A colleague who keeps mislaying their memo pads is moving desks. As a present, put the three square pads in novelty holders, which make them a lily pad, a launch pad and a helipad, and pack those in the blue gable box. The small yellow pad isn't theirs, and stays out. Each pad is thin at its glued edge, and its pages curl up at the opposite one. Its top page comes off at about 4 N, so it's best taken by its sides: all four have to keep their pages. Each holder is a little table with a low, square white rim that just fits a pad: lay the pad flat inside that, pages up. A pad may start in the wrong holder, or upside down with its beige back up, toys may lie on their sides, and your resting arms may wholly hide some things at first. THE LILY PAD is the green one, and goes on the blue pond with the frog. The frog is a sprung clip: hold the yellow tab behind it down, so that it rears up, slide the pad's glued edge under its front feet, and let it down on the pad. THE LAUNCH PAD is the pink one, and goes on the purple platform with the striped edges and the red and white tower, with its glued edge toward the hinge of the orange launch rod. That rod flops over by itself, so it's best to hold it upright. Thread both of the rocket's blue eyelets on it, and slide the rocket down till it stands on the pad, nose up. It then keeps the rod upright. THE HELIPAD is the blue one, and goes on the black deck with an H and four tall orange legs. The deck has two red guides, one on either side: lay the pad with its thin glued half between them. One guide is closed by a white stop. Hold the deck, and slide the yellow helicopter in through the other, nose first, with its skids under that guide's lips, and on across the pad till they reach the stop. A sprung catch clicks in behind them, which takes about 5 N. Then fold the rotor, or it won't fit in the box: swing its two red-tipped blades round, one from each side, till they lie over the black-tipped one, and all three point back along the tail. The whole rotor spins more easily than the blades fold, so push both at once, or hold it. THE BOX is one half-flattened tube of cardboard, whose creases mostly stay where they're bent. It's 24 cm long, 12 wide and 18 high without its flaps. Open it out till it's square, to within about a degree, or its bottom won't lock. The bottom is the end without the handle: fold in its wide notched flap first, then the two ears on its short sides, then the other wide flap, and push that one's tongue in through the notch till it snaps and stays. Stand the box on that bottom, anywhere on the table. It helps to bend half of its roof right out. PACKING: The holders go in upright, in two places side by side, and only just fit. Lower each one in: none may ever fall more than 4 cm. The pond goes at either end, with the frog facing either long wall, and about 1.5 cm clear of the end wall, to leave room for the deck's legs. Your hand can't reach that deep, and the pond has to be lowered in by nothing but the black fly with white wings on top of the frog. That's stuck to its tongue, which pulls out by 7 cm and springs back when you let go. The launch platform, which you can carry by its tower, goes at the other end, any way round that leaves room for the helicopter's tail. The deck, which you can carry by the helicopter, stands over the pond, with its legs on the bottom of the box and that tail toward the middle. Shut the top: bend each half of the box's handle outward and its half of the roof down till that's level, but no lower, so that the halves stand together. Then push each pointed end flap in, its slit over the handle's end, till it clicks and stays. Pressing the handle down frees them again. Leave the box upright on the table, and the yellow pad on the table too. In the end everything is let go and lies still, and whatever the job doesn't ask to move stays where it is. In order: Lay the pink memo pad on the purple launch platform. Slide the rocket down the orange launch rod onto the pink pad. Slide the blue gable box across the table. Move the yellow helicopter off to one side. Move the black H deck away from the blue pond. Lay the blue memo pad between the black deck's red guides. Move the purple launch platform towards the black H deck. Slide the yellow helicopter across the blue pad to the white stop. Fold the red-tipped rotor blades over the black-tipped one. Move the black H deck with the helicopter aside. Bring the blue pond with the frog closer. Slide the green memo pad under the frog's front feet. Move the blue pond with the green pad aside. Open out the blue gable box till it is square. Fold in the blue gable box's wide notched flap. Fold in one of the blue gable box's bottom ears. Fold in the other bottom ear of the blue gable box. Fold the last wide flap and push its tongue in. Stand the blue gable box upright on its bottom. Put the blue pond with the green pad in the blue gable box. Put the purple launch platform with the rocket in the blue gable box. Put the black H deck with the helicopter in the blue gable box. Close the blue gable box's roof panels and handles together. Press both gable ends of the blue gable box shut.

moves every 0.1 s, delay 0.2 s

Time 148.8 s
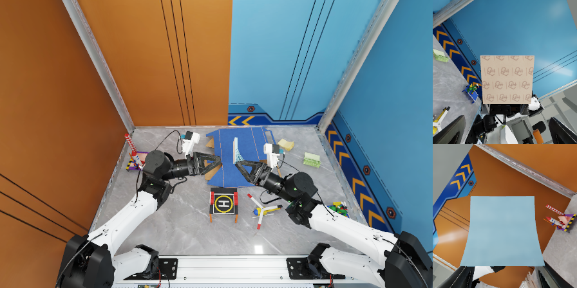C549 R514630345414475544501586550069 L502630346598488515498415448092

R500506500 L493496513498492498500
R500506500 L493496512498492498500
R500506500 L493496513498492498500
R500508500496502492500 L490491515501485501495
R499510499494505485500 L485486518503478504495
R498512497493506479500 L476484524505472507495
R498510497493508476500 L468484530507470510495
R499517499493509475500 L460494537505470512495
R499528500491510474500 L455506542503471513495
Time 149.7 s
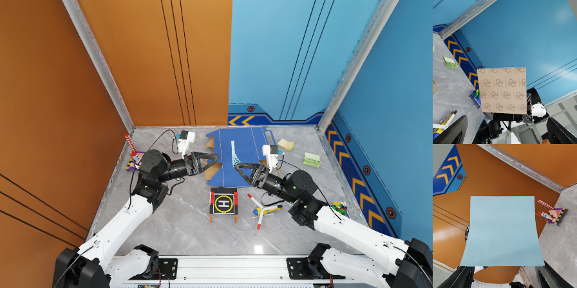C549 R512632343412487546512587547069 L499627347596491526507417444086

R501530502492510478500 L461509537501476512495
R502527501493510479500 L461509533501479511495
R503522501494509481500 L459506531502481511495
R502518499495509482500 L454505533503481512495
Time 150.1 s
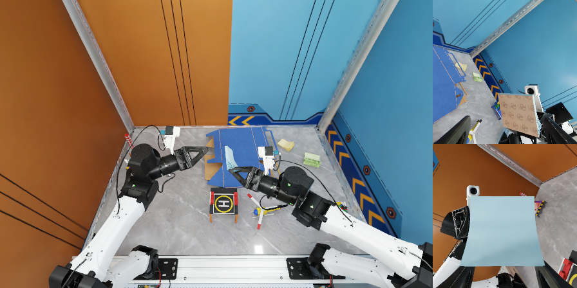C549 R510637341414509550533585541069 L489628355589501546529422445079

R503513502497508487500 L465503526503485509495
R503517501496508486500 L467505525502487509495
R502518501496508485500 L465508525501488509495
R500516498496508484500 L457507530502486511495
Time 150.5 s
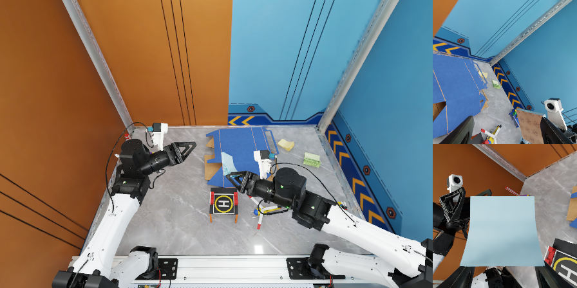C549 R509642339419523553547581536069 L478630363581508558544427448073

R502511500498507487500 L465504524502488509495
R504513501498508487500 L467505522502490509495
R504515501497508486500 L464506523501490509495
R501517498496508484500 L456507528501488511495
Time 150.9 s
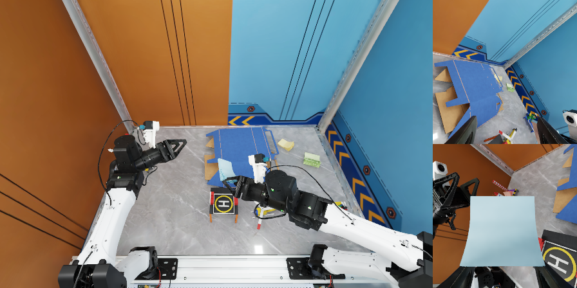C549 R508647337424536555558575531069 L468634369575514565554431452066

R502512499497507488500 L465505522501490509500
R504514499497508487500 L466506521501491509495
R505515499497509487500 L463507522501491510495
R502517498496510485500 L455508527501490511500
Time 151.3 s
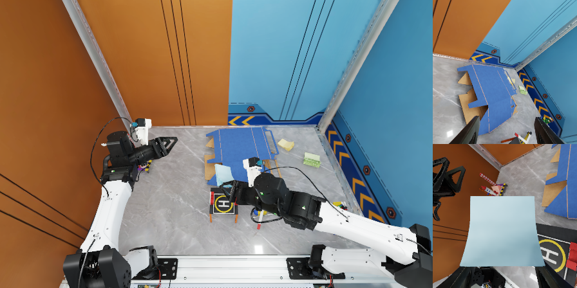C549 R506652335431547556569567528069 L458637375569520570563436456060

R504513500497509488500 L464506522500491509500
R506514500497509487500 L465508520500492510495
R507515500497510487500 L463508521500492511495
R504516498497510485500 L454509526499490512500
